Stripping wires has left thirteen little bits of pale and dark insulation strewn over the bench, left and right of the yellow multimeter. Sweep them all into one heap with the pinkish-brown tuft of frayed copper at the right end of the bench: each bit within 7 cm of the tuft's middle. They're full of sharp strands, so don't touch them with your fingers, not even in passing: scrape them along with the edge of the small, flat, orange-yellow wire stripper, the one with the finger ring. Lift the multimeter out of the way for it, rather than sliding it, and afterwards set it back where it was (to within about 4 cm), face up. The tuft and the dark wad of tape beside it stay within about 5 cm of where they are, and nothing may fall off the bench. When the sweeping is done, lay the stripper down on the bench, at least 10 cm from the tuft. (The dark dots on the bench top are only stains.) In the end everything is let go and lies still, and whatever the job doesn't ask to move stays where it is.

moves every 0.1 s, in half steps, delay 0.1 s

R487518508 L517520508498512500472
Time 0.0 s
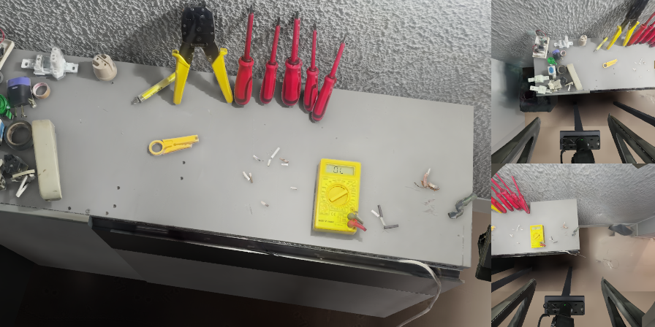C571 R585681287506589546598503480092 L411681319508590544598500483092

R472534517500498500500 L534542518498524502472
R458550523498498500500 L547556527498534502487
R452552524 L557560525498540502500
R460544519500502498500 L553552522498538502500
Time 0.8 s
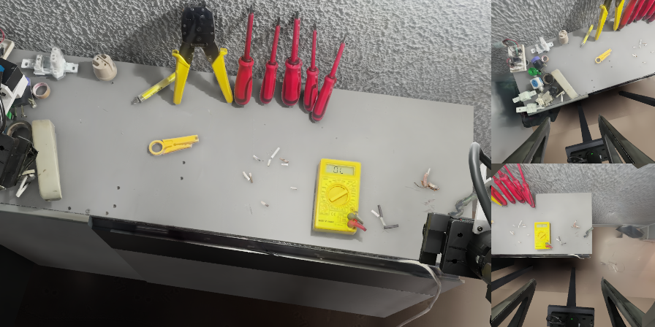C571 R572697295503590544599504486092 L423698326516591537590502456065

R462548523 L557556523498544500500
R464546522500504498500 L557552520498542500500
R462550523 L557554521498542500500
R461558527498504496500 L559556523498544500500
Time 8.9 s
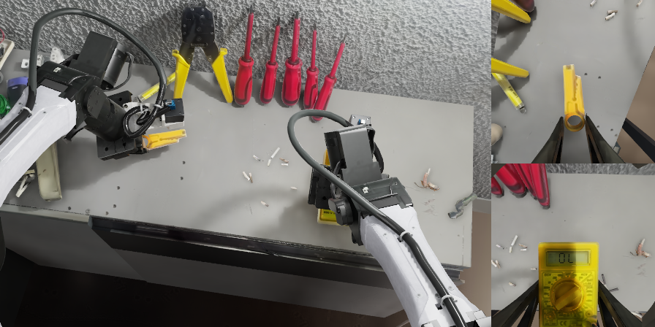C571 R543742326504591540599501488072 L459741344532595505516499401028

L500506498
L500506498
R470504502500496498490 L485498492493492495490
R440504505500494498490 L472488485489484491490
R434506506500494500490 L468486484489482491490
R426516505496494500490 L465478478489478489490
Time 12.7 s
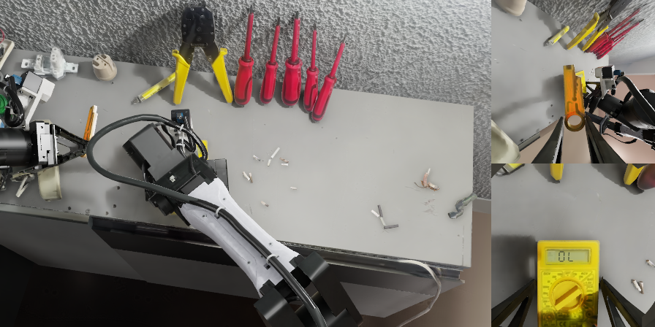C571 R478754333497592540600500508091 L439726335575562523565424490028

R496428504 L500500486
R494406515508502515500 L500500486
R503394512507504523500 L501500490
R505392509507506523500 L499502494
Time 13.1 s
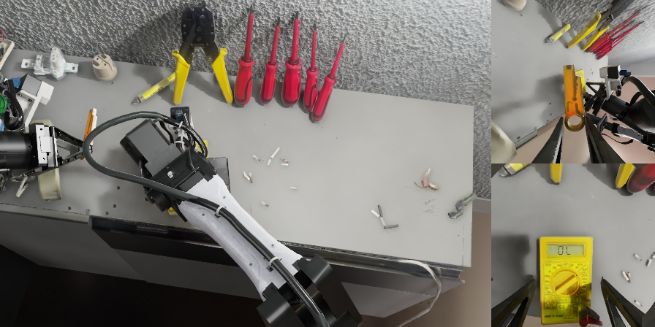C571 R478749332499593537600498508091 L440726334575561523564424492028

R513392507508508537500
R527410505506514548500
R540430499500516552500 L530502495
R540438497496516555500 L559502489
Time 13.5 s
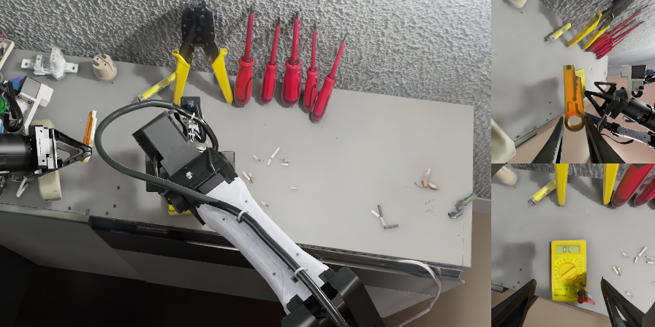C571 R480738333486589543599513505091 L439726334575561524564424492028

R523448493497510541500 L555504486
R515450490497506539500 L562508481492498501490
R511450493498506538500 L567514484492496503490
R515448490499506542500 L578514481493496505490
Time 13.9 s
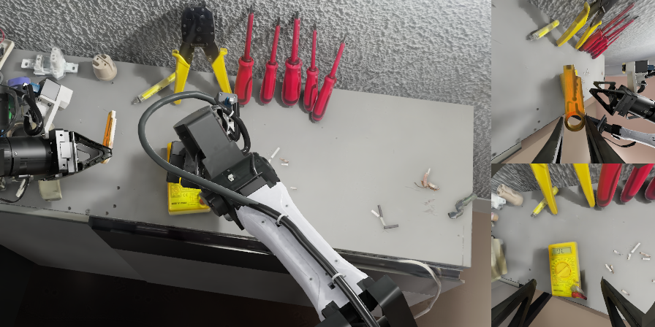C571 R486735333474586544595530498091 L449726332577559525563423488028

R522442495499508542460 L582514480491494505490
R524440497499510542460 L581516482491492505490
R522440495499508544463 L579518483491492505490
R517444492501506540482 L577518483491490507490
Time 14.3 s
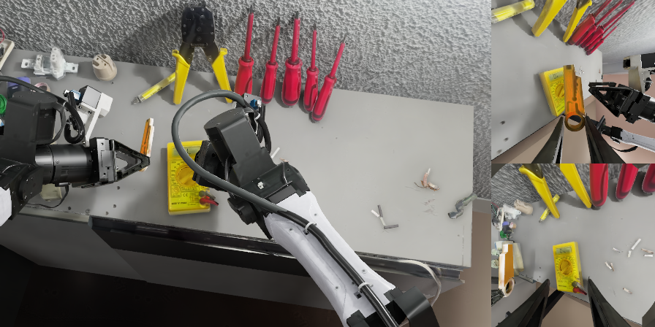C571 R490732333462580546589546493047 L464726329578558523562423487028

R515450492498504536491 L571518488491490507490
R511452493500504530500 L561520491491490507490
R507454493499502528500 L550524496493490507490
R505458493501500522500 L542526499493490509490
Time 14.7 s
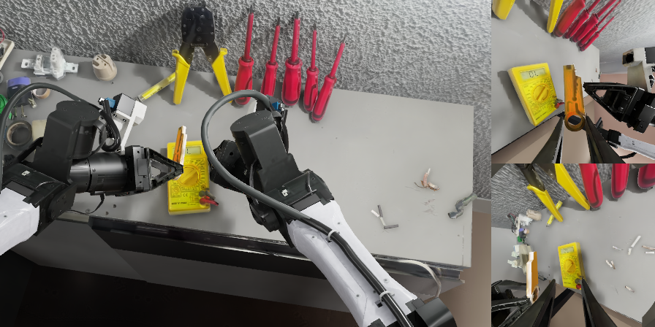C571 R493729332454575548581557489034 L477725326578558523561422487028

R502460496502500516500 L534530502493490509490
R500462498501498512500 L529528505495492509490
R500462500503498512500 L525524507497492508490
R500462500503498512500 L523522507497494508490
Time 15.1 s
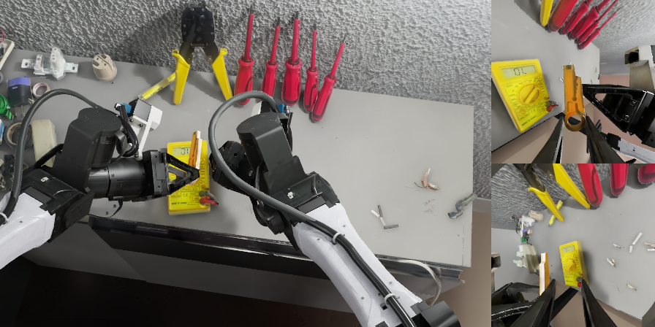C571 R493728332451573547579560488034 L482726324577559523562422490028

R502462500503500510500 L523518507499496506490
R502468502503500508500 L523516509499496506490
R502480500503500506500 L523512511501496506490
R500492500 L522510512501496506490
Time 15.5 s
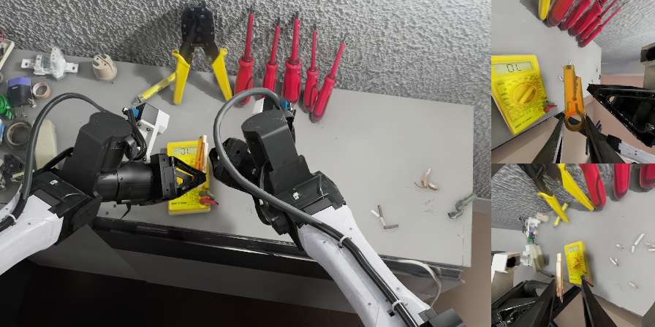C571 R493724332449571548577563489034 L484728323577560523563423492028

L518506516502496504490
L514504518502496504490
L512504517502498504490
L512506517503498506490
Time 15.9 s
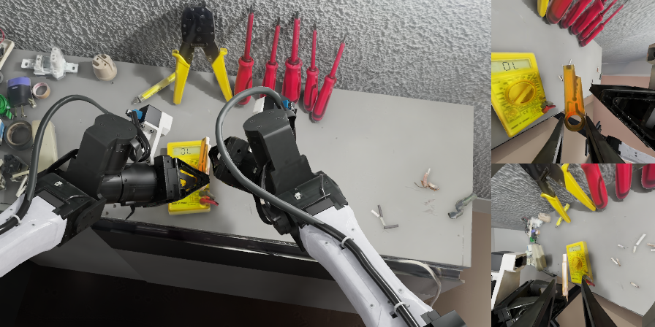C571 R493723332448570548576564489034 L485729323576560523563423493028

L512504517503498506490
L507504511
L503502506
L500502504
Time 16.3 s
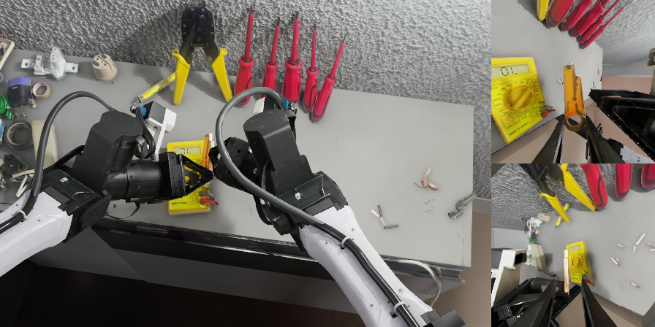C571 R493724332448570548576564489034 L487729325575561524564424493028

hold
hold
hold
hold
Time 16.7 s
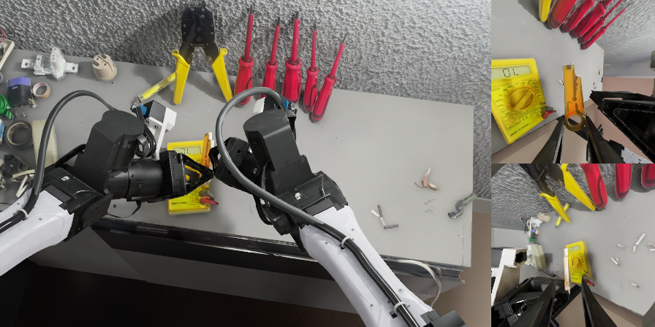C571 R493724332448570548576564489034 L487729325574562524565425493028

hold
R491510511
R480518520
R471528528498498500500
R464540534
R469536528
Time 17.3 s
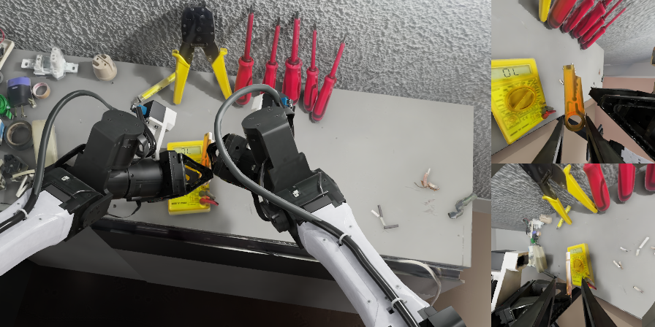C571 R492724334447569549575565489034 L487729325574562524565425493028

R476526517
R479512511
R479508509
R481512508
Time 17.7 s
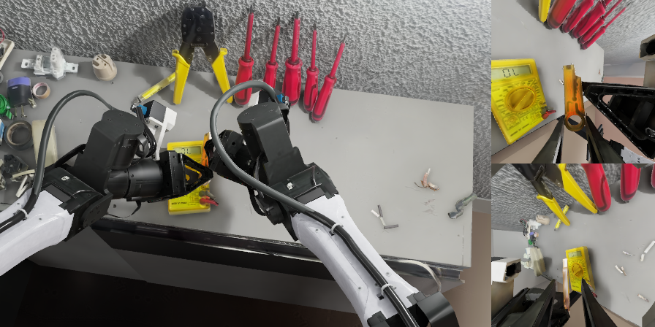C571 R491727336448570549575565488034 L487729325574562524565425492028

R481512506
R484512504
R492510503
R496504502498500500466
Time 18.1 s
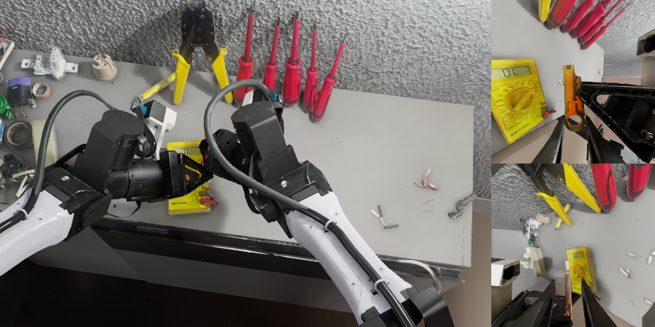C571 R489728337447570548576565489034 L487729325574562524565425492028

R498500502500500500466
R500500500500500500489
R500498500500500500494
R500498500500500500494
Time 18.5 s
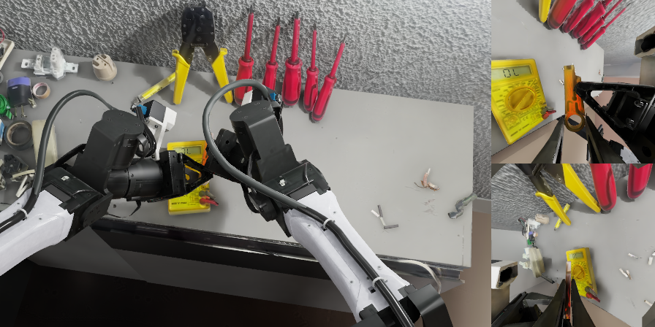C571 R489728337448570548576564489006 L487729325574562525565425493028

R500498500500500500494
L500500498500500498524
L500500498500500498524
L483486492500500498519
L464472486
R502504498 L443456480
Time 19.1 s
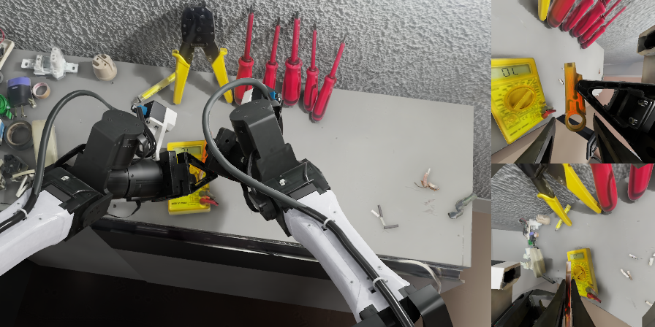C571 R488728337447570548576564489006 L486729324574563523566425493050

L428438484506500497500
R500504498 L434450486508500497500
R515508492499496490494 L432464488506502499500
R529514487500492482494 L422474487
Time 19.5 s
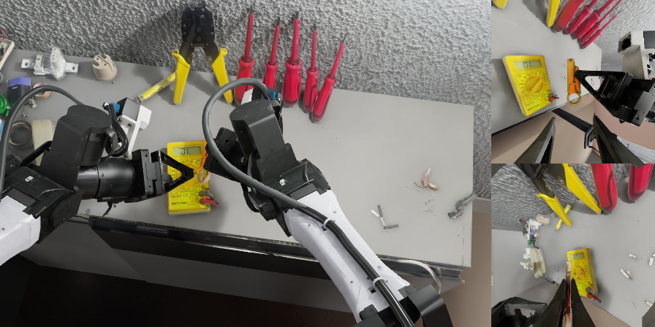C571 R489728337448571548576564489006 L477721322574563523565425494050

R529512489504490481494 L428478490504500502500
R541508491507486475494 L429472494510502499500
R557512485508482467494 L425472495508504501500
R555508487510484467494 L431476498508502501500
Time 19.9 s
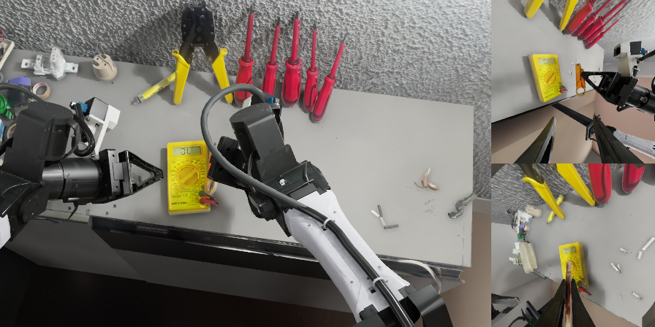C571 R492733332453578541583555492006 L463719320572566522568426498050

R563502491512484466494 L434466502512504501500
R571504486512482462494 L428458504514504498500
R567498486512484466494 L434458508516504498500
R569496486514482464494 L434458508518506500500
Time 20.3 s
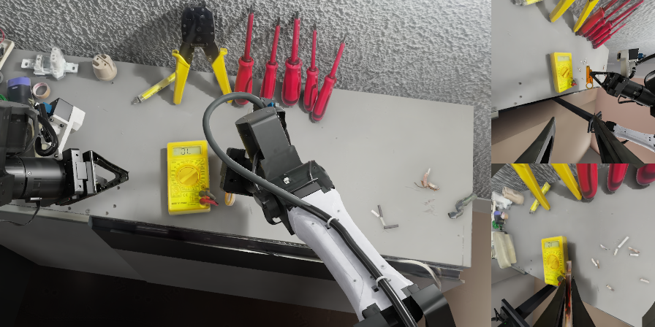C571 R498736330461584538590543499006 L453718320571567521569427500050

R572498481512482462494 L430460502516506500500
R568498482510484465494 L436464506516506500500
R567498484510484467494 L440468507516506500500
R563498485510484469494 L444474505514506500500
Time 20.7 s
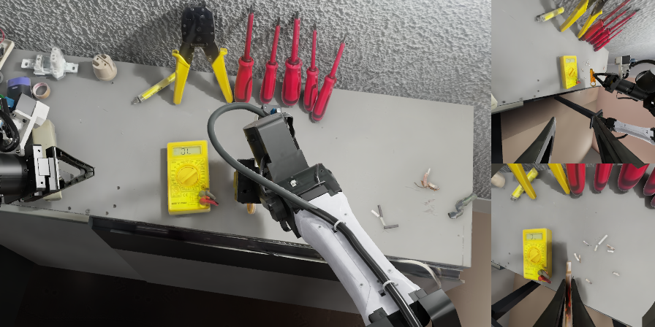C571 R505739327472589537596526510006 L441713320571567522569428498050

R561496485510486469494 L446480506512506503500
R557494485509488473494 L455484507510506503500
R547490490508492479494 L470486505510504501500
R545490491506494481494 L474490505508504499500
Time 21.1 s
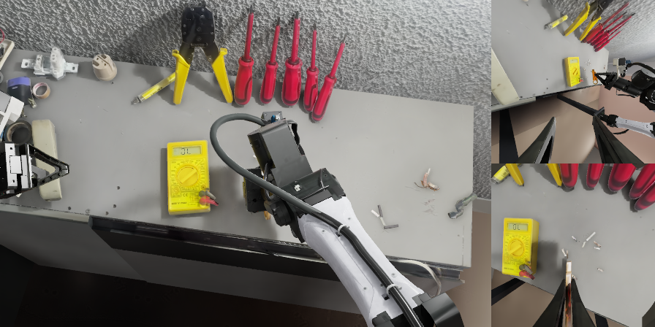C571 R510741326479591537597516516006 L434711320570568523570429496050

R543490491506494483494 L476490503506502499500
R541490489506494485494 L474490505506500499500
R539490489506496485494 L476490503
R539490489506496485494 L478490503
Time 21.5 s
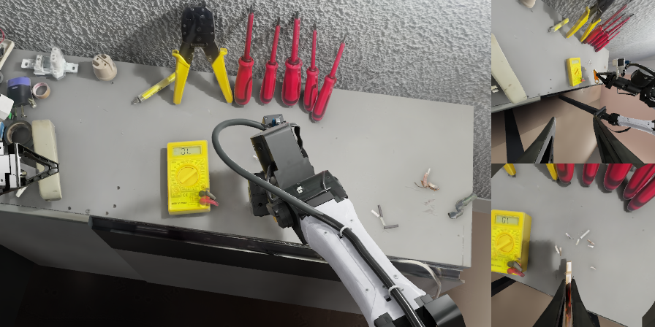C571 R513742325484592537598509520006 L430710320570568523571429494050

R537490490504496485494 L478492503
R537488490505496487494 L480492502
R531486492505498489494 L484494504
R529486493505500491494 L490494503
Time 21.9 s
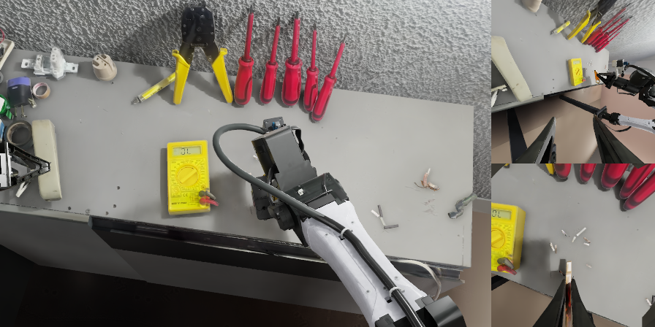C571 R515742324487592537597505522006 L428709321570568524571430493050

R527486493505500493494 L494494501
R525486493504500496494 L494494501
R523484493 L494494501
R522484495 L496496502
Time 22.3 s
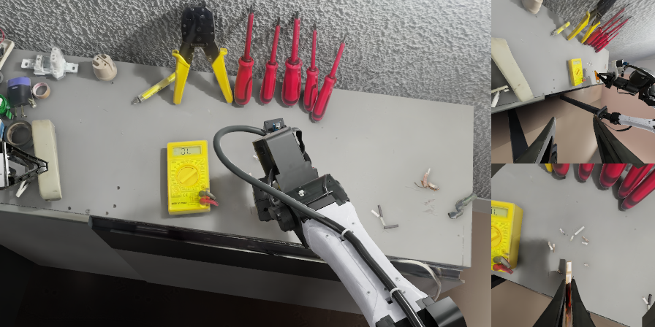C571 R516742324488592537597503523006 L427709321570567524571430492050

R518486498
R512494497
R506502497
R504504498
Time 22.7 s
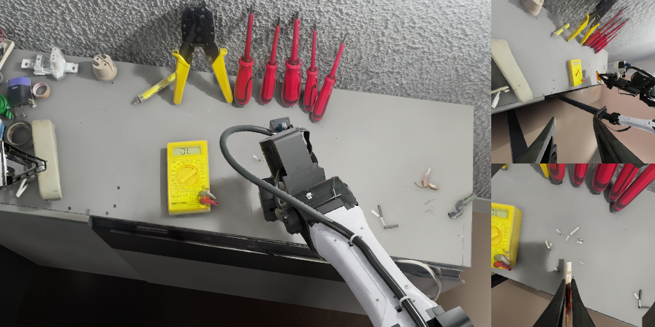C571 R518740323489591539597502523006 L427709321570567525570429492050

hold
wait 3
R519504490500490500494
R538508479500478500494
R557508471502464502494
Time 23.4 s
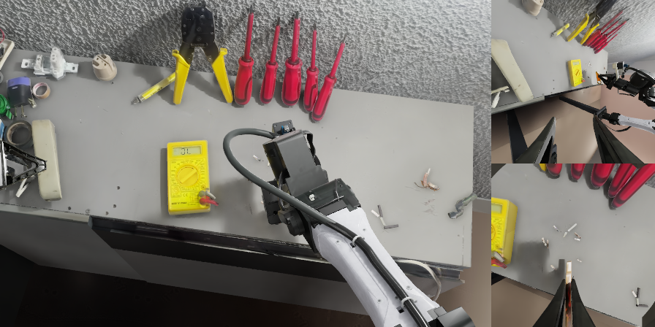C571 R521742322491592538597500524006 L427709321570567525570429492050

R557502469502454504494
R531498476503458506494
R527500477503454506494
R535504472501448508494
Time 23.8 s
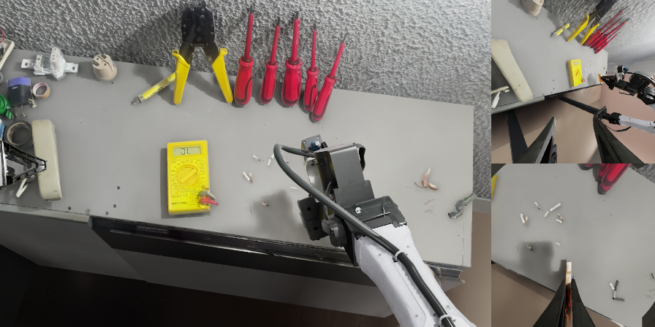C571 R534743317487592536593499538006 L427708321570567525570429492050

R525504477501456508494
R529504476503460508494
R534508468503460508494
R542510465501468508494
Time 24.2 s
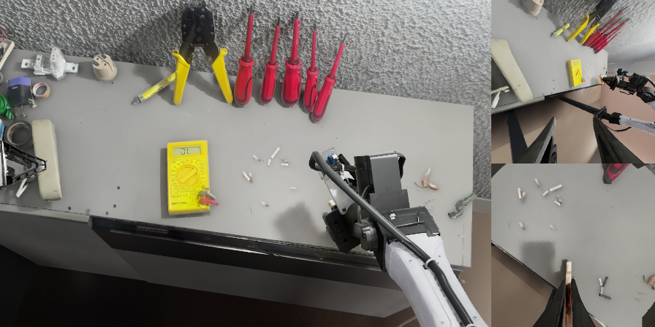C571 R542744313480593532585500553006 L427708321570567525570429492050

R545510471503476508494
R521514477503482508494
R506518485503486508494
R492520497503488508494
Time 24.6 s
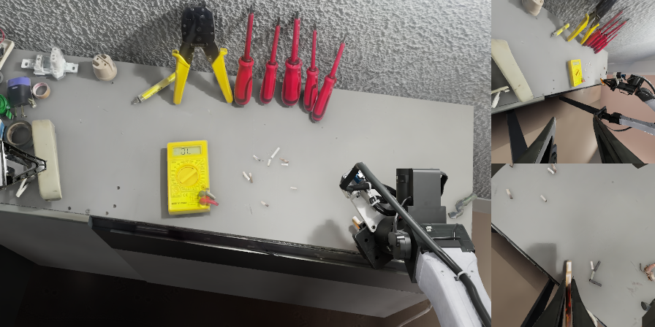C571 R552747307478593530580500559006 L427708321570567525570429492050

R486520502503492508494
R484524502501494508494
R486532500499494508494
R486528498497496508494
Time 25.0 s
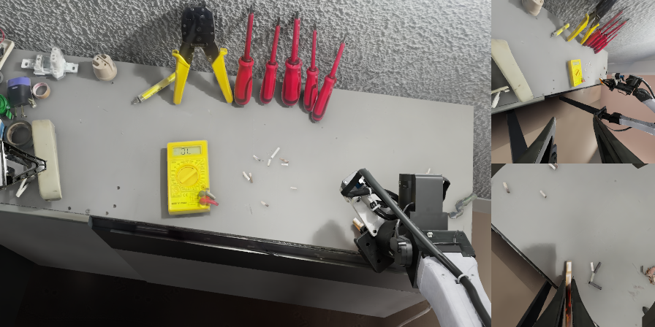C571 R552749307477592533579498562007 L427708321570567525570429492050

R485524496495496509494
R486518498495496509494
R486516500495496509494
R495516507495496509494
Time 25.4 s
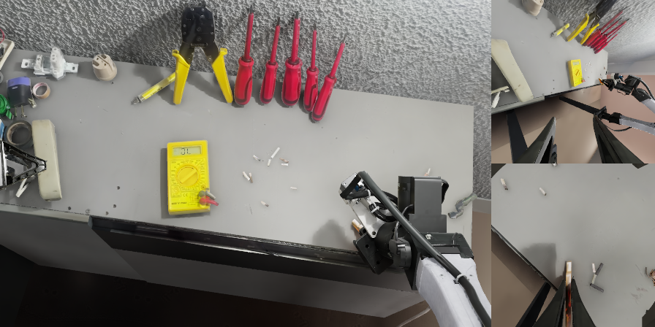C571 R552750307477592532578498562007 L427708321570567525570429492050

R502516514495498509494
R511512521497498506494
R519512528
R529510537
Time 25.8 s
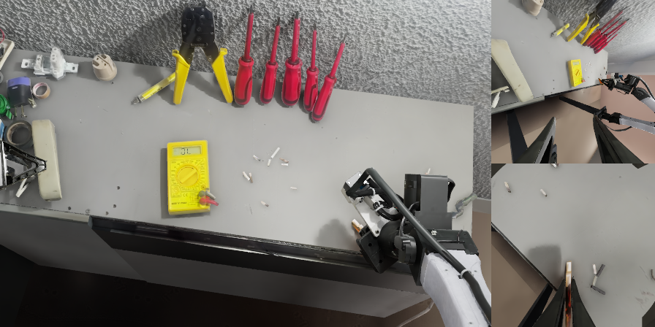C571 R552751307472591530578504562007 L427708321570567525570429492050

R542510545
R557510560505496491494
R575510572509496487494
R590510584512496480494
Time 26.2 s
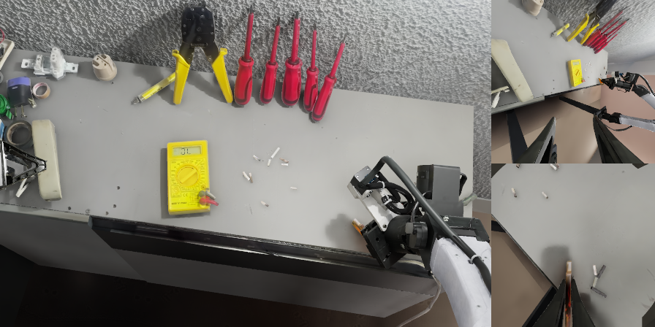C571 R553751308461589523577518561006 L427708321570567525570429492050

R604510596517496474494
R617508607524496465494
R615508605529496458494
R613508602533496452494
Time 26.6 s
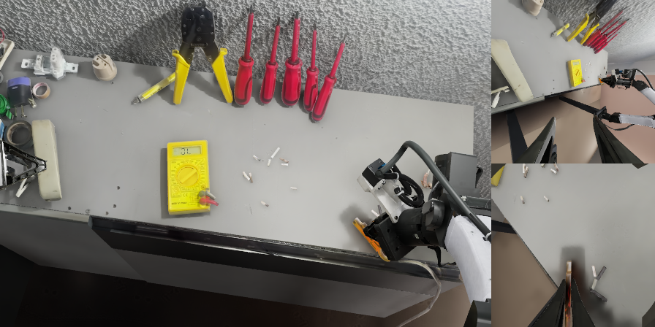C571 R554751308451586516575532558006 L427708321570567525570429492050

R611508602536496447494
R610508600536494445494
R610508600536494445494
R610508600536494445494
R608508600536494443494
R610508600536494443494
R610508600536494443494
R610508600536496443494
R610506600536496443494
R610508600536496443494
R610506600536496443494
R500500500500500500494
hold
R498502502
hold
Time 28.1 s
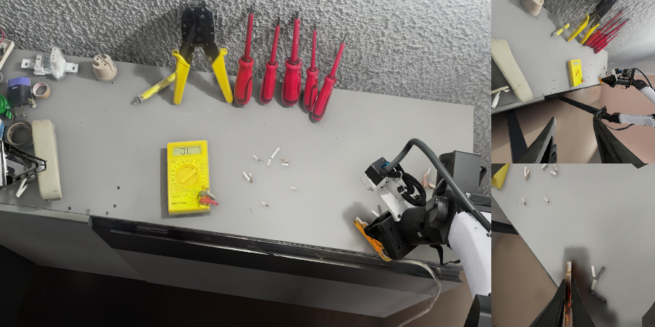C571 R554751308450585515574534558006 L427708321570567525570429492050

R502502504
R502504504
R502504504
R498498502509500487494
R492492501515498476494
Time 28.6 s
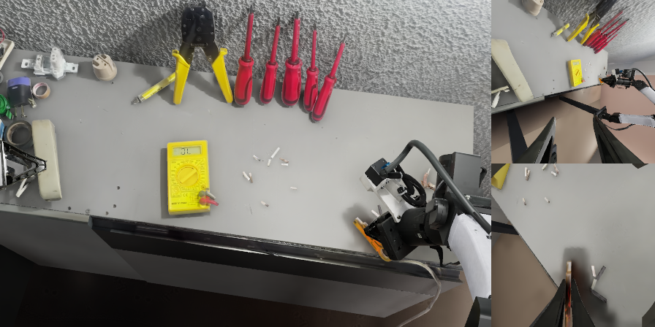C571 R554751308450585517575533558006 L427708321570567525570429492050

R490484499520498465494
R486478498523498459494
R488480499520500463494
R492490497515504470494
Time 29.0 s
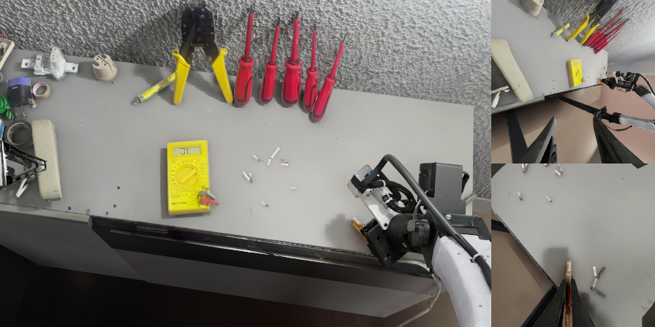C571 R552749308464590526576512564006 L427708321570567525570429492050

R500510498506506481494
R502522496501506490494
R502524498
R496528498
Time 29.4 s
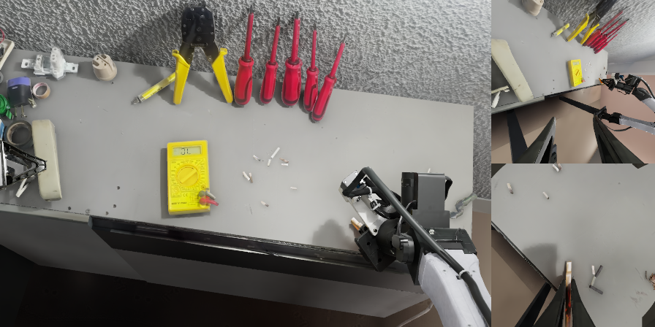C571 R552750308474591532577500564006 L427708321570567525570429492050

R494522497
R491518495
R491518493494502503494
R491518493494502503494
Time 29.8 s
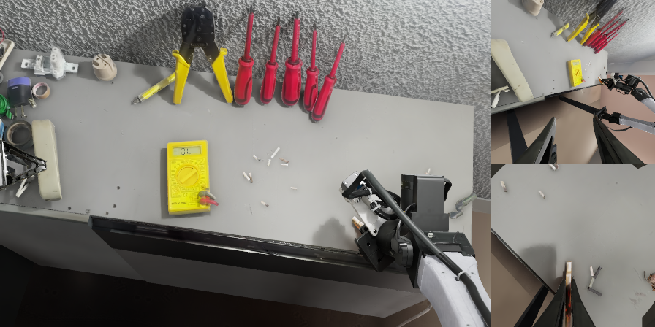C571 R552751309475591534577498563006 L427708321570567525570429492050

R500518498492502503494
R507518505492500501494
R516516512494500501494
R520514518494500503494
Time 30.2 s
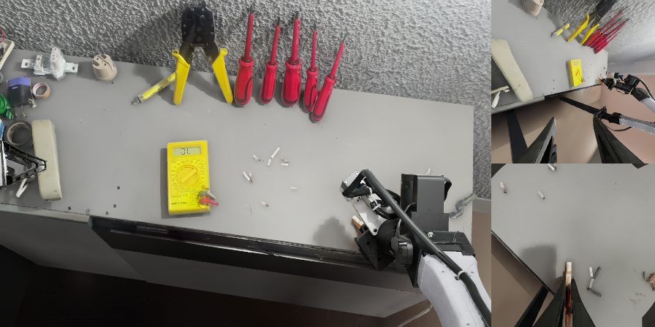C571 R552751309475591534578498563006 L427708321570567525570429492050

R533514522494500501494
R542514529
R553514536
R559512541
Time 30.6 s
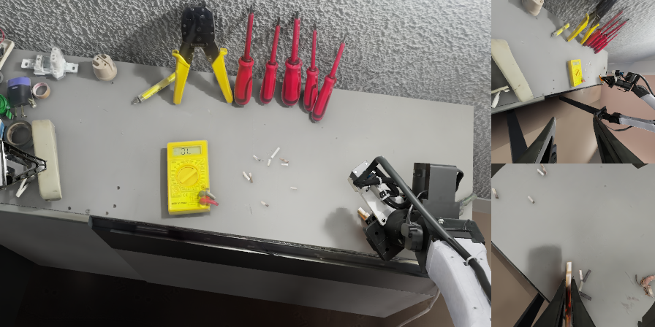C571 R556751313472590533578501562007 L427708321570567525570429492050

R563512543496498496494
R563512543498496496494
R559510541498496496494
R557510540497496494494
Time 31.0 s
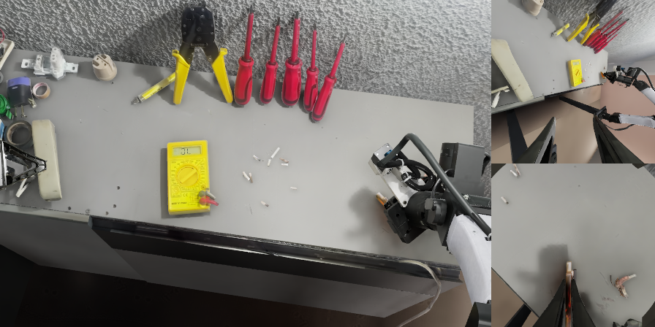C571 R564751320472590533578502562007 L427708321570567525570429492050

R553510536497498494494
R550510534
R537510524
R524510513
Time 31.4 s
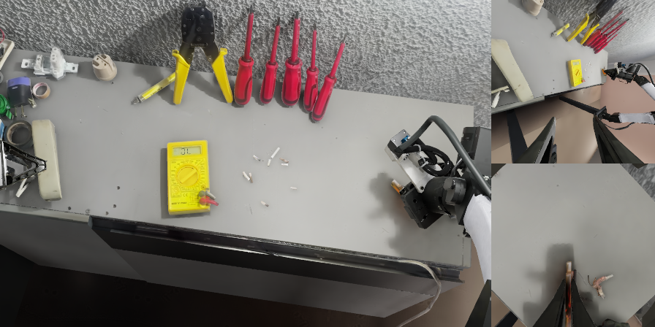C571 R571751325472590532578502563006 L427708321570567525570429492050

R515510506
R513510505
R513510505
R513510505
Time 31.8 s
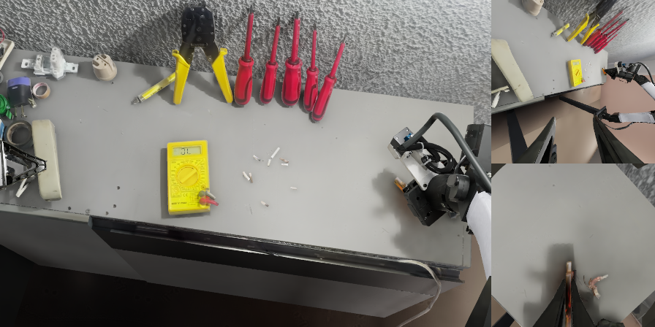C571 R572751326472590532577501563006 L427708321570567525570429492050

R498488496498504498494
R482464486498508498494
R460456487498524498494
R443448491502538498494
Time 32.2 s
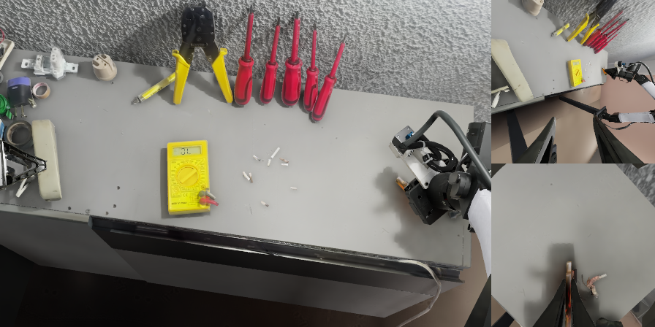C571 R572751326474591531579501562006 L427708321570567525570429492050

R423444495504546502494
R421442499506552503494
R427442498507558505494
R433446498507558505494
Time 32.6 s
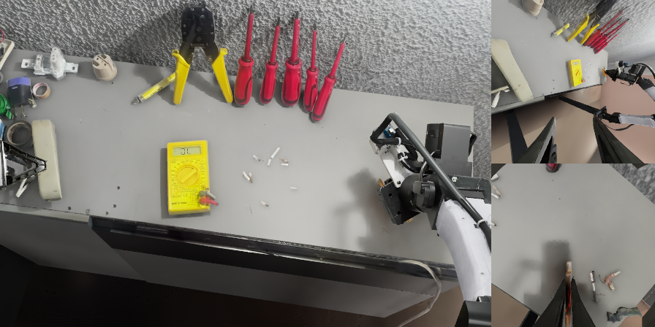C571 R562746325483593533588499547006 L427708321570567525570429492050

R453454497507546505494
R462456498509542505494
R466458498509538505494
R459458497509534505494
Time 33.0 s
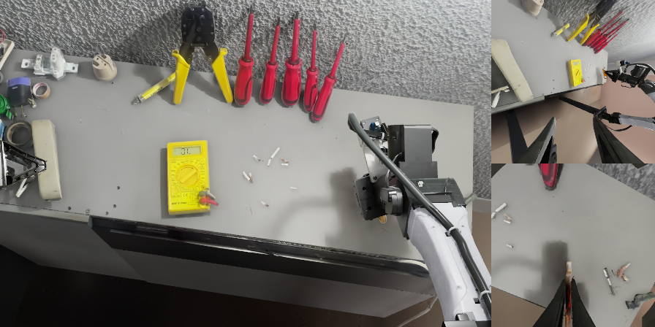C571 R554743325491593536596499527006 L427708321570567525570429492050

R461458497509530505494
R474460499509522505494
R478458501511520505494
R478454505513518505494
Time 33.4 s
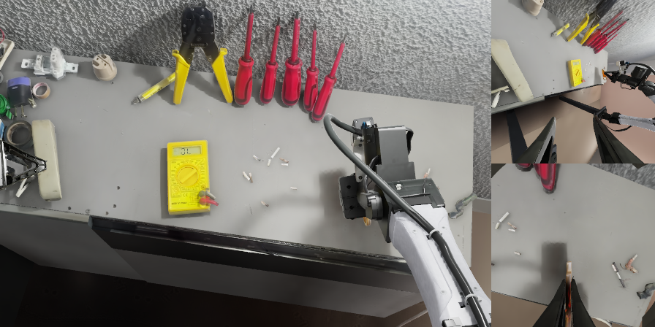C571 R550743324496593536599498516007 L427708321570567525570429492050

R472452503513516505494
R470450504513516505494
R470448505513516507494
R473448509513514507494
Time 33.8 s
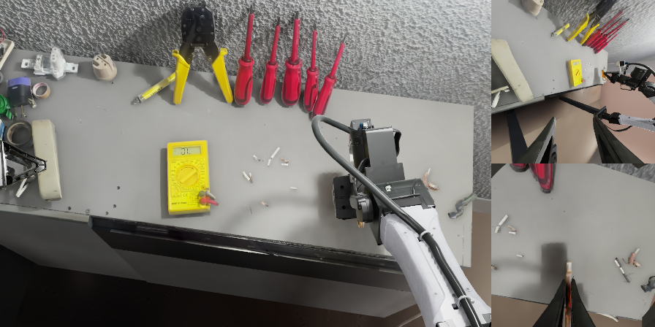C571 R548743323499594535600497509007 L427708321570567525570429492050

R477446513515510506494
R482448514515506506494
R483452512515504506494
R483452512515502506494
